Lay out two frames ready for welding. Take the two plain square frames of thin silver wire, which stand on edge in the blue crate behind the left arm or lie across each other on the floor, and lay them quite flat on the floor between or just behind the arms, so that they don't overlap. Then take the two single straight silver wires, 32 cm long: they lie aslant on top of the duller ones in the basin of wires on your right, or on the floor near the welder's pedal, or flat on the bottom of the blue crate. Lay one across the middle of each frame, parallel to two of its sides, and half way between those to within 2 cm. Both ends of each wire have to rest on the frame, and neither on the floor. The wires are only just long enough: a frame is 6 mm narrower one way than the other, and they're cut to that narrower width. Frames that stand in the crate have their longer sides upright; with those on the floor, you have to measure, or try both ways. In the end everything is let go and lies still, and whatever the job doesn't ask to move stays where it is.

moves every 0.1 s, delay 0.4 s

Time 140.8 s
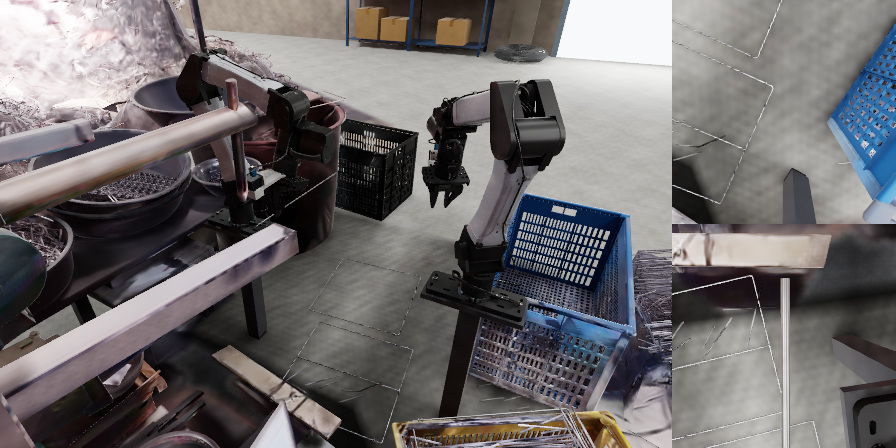C532 R468630468479595476416495553004 L565631482499598519600501503031

R530524518496485498498
R530524519496484498498
R530524519497484497498
R529524519497484497498
R530525519497483497498
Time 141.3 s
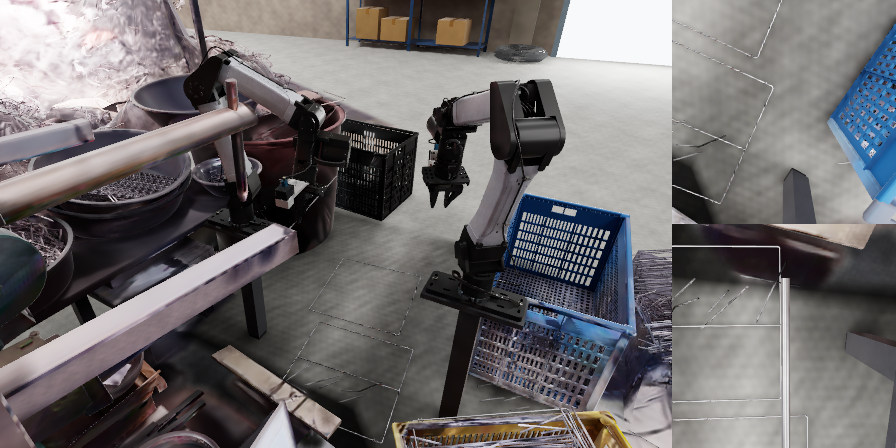C532 R478639476485595472406495535004 L565631482499598519600501503031

R530525521497482498498
R530525521497481498498
R531525521497481498498
R532524521497480497498
R533523522497480497498
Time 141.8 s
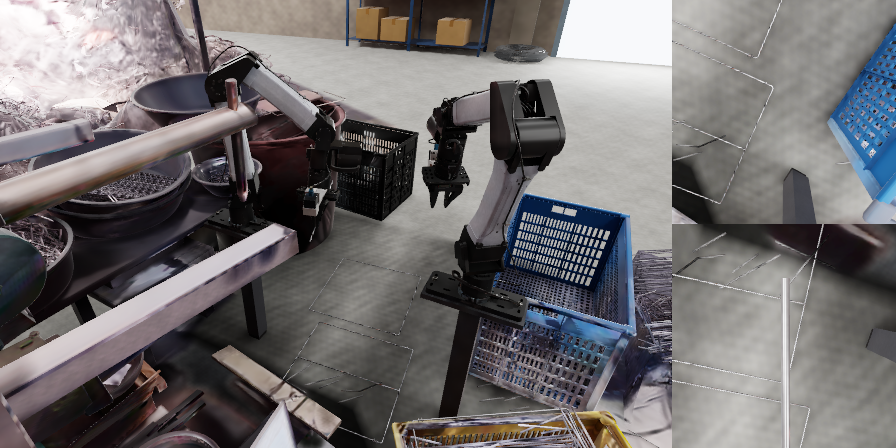C532 R489650486493595469401497513004 L565631482499598519600501503031

R535522523497479496498
R538521524498479496498
R539521525498479496498
R539521525498479496498
R538522526498479496498
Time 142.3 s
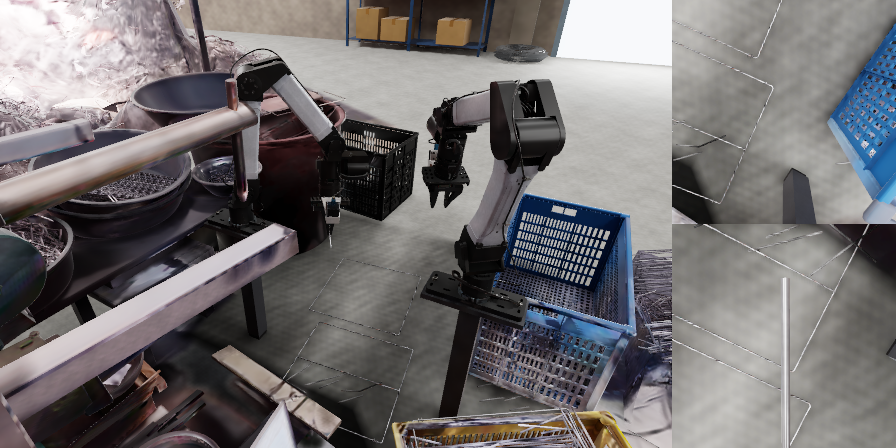C532 R497661495500595468401496488004 L565631482499598519600501503031

R537522525498479496498
R537522526498479497498
R537522526498479497498
R536523526498479497498
R535524526498480497498
